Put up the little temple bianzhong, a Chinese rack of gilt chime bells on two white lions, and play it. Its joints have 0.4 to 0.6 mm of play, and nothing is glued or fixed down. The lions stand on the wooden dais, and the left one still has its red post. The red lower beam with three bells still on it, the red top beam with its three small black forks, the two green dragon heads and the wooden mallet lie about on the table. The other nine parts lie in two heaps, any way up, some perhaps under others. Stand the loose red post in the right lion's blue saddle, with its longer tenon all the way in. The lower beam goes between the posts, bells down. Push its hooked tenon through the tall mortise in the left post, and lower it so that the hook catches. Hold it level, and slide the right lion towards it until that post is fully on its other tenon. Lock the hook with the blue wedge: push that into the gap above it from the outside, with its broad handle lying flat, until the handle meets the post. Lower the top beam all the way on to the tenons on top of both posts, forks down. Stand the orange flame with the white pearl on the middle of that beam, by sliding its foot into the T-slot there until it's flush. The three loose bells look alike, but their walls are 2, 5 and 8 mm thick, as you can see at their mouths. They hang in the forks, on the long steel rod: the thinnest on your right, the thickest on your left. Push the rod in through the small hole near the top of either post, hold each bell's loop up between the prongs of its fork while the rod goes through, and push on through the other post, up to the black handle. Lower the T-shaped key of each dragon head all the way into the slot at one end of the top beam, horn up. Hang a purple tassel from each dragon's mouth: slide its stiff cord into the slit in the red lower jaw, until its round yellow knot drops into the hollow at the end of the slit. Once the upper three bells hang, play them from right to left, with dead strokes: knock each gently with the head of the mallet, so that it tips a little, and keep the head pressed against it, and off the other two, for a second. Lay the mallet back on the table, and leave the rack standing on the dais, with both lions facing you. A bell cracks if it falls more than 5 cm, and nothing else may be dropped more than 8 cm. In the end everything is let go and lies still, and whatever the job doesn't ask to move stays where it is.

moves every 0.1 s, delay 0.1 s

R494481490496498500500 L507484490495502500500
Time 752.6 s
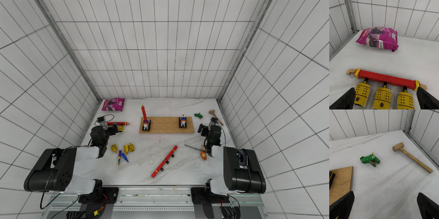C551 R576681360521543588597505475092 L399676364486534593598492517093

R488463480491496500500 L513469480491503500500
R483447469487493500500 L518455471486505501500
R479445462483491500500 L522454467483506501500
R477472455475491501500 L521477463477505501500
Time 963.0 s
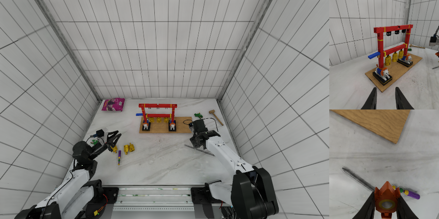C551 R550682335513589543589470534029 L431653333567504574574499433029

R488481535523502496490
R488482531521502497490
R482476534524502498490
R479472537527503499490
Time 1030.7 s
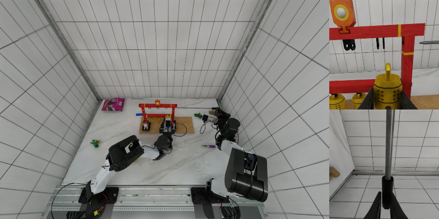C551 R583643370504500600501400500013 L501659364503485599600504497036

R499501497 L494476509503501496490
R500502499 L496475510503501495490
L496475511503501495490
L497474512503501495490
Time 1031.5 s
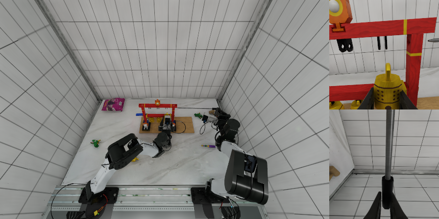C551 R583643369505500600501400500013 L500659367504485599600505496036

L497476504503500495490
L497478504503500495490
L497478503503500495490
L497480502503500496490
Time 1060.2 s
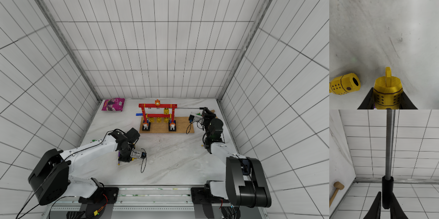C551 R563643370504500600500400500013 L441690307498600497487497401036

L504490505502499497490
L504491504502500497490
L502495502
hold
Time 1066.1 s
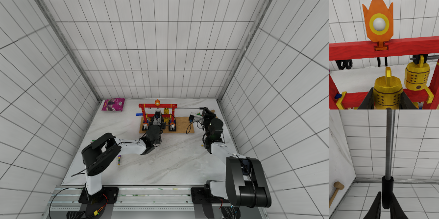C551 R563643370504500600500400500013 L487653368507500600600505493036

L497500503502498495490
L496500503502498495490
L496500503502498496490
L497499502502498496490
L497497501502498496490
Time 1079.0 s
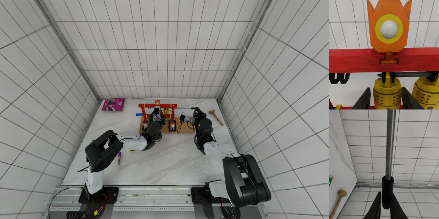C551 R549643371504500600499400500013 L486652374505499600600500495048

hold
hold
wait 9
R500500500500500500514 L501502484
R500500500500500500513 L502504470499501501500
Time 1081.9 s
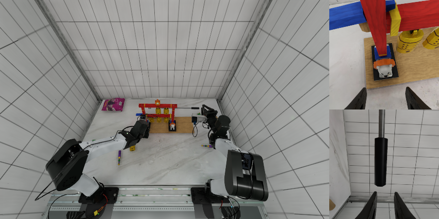C551 R558641372472499596498400499025 L458682353507576565599502486060

R495503498498496501500 L475522464469492501500
R497503499 L475519462469490501500
R499503500 L475516461469489501500
R500503500498500501495 L475513459469488501500
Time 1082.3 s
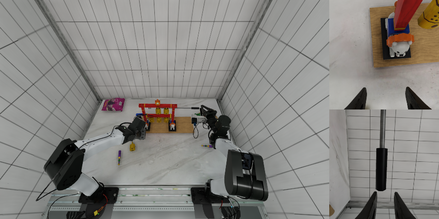C551 R557641372469499595498400499025 L453685346504588547600499494060

R500503500499500501495 L475512456469488501500
R501503500499500501495 L475509454469487502500
R501503500499500501495 L477507455470488503500
R501502500499500501495 L481506462475490503500
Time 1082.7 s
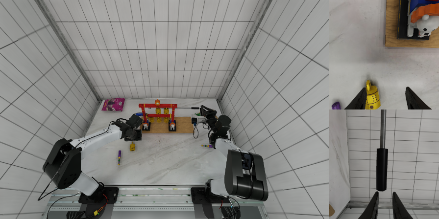C551 R557641372469499595499400499018 L447684338502597525600496506060

R501502501499500500495 L484506465478491503500
R501502501499500500495 L485507467479492504500
R501502501499500500495 L487505471481493504500
R501500500500500500495 L488504475483493504500
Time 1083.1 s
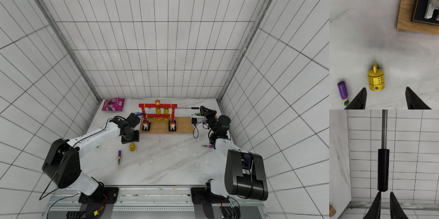C551 R557642372469500595499400500012 L445682332502599512599496513060

R501499500500500500495 L488506477484494504500
R501499500500500500495 L489507478485495505500
R500499500500500500495 L490508481488496505500
L492508485490497505500
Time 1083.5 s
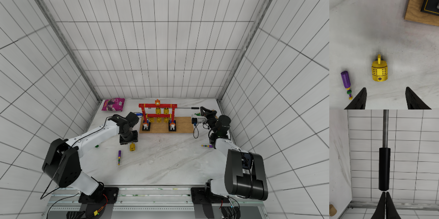C551 R557642372469501595499400500000 L443682329502600505598498518060

L493508487491498504500
L493508488492499504500
R497499500 L494508489493499504500
R495499500501500500509 L493508490493499505500
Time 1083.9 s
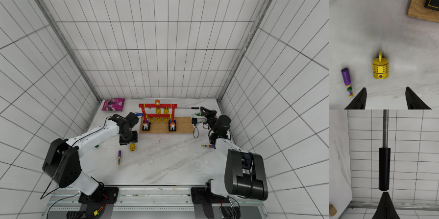C551 R557642372469501595499400501000 L443682328501600503598498518060

R494499500 L494508491494499504500
R494499500 L496505494495499503500
R494499500 L497502497
R495499500
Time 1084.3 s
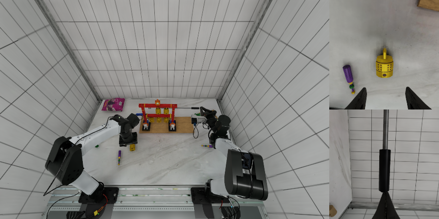C551 R556642372468501595499400501000 L442684326498600497598502519060

R497499500
R498499499
R498499499
R498499499
R498499499
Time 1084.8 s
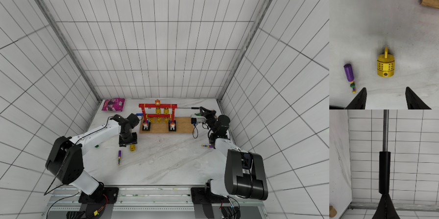C551 R556642372468501595499400500000 L441684325498600497598503519060

hold
hold
hold
hold
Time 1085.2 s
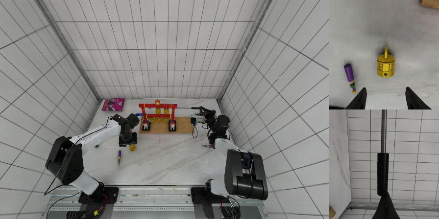C551 R555642372469500595499400499000 L441684325498600497598503519060

R499502499
hold
hold
hold
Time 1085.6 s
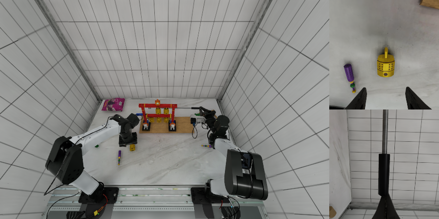C551 R555642372469500595499400500000 L441684325498600497598503519060

hold
L499512501502501499500
L499522501503501498500
L498524499502502499500
L499524499
L501521502503502498500
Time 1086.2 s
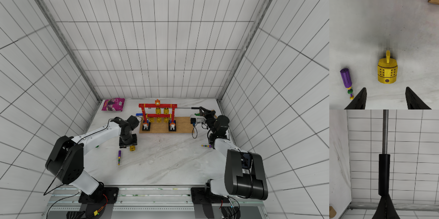C551 R555642372469500595499400500000 L441689326499600499598501520060

L500519501502502499500
L499518499
L500515500
L500516499
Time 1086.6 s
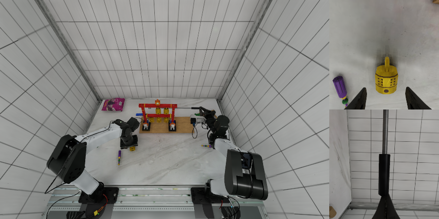C551 R555642372469500595499400500000 L441693326500600500598500520060

L499513497
L499513496
L499513496
L498514496
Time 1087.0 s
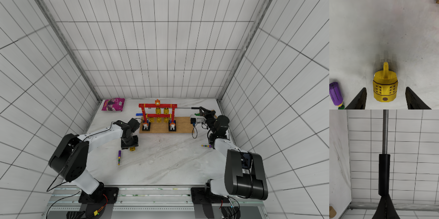C551 R555642372469500595499400500000 L441696327500600501598500520060

L498513496
L498510496
L498507496
L498506495
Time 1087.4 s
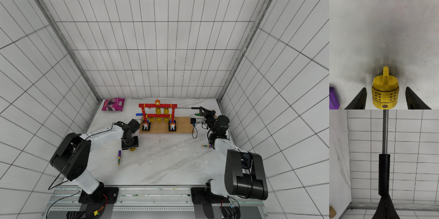C551 R555642372469500595499400500000 L442698327500600501598500520060

L498505495
L498505494
L498504495
L499503497
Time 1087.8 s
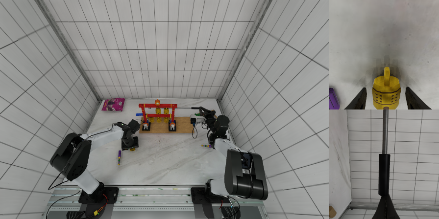C551 R555642372469500595499400500000 L441699326500600500598500519060

hold
hold
hold
L500501499500500500463
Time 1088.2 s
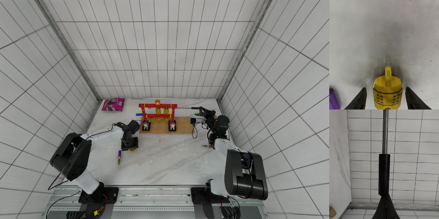C551 R555642372469500595499400500000 L441699326500600500598500518052

L500500499500500500463
L499500498499500500480
L499500498499500500488
L499500498499500500488
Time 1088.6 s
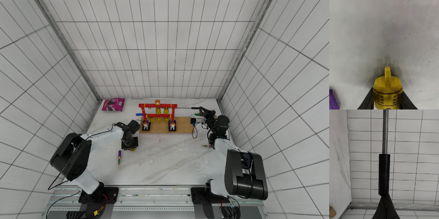C551 R555642372469500595499400500000 L441699326500600501598500518036

L499500498499500500488
L499491498
L499483498
L499469498
L500456500
L503458505503500498490
L503468506504500498490
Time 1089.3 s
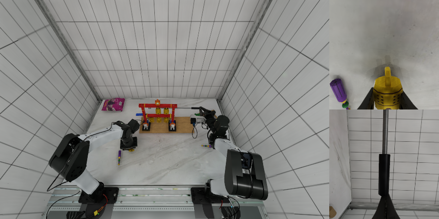C551 R555642372469500595499400500000 L441692325499600498598501518036

L501482502
L501488502
L502488505
L503488506503500498490
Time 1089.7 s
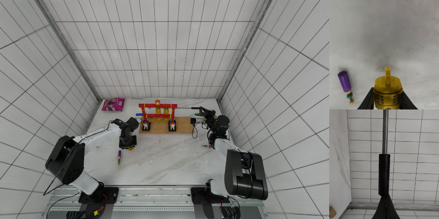C551 R555642372469500595499400500000 L440691324498600497598502518036

L503488507503500498490
L503490506503500498490
L502494504
L500498501
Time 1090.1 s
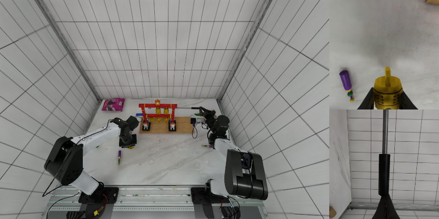C551 R555642372469500595499400500000 L441688326500600500598500518036

hold
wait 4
L506504509507504500490
L510507518514508500490
L513509526520512500490
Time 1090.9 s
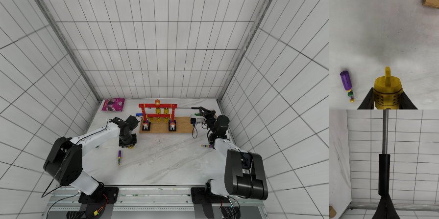C551 R555642372469500595499400500000 L441688328500600504599499516036

L514510529524513501490
L516506532526513501490
L517502535528512501490
L518497537529512500490
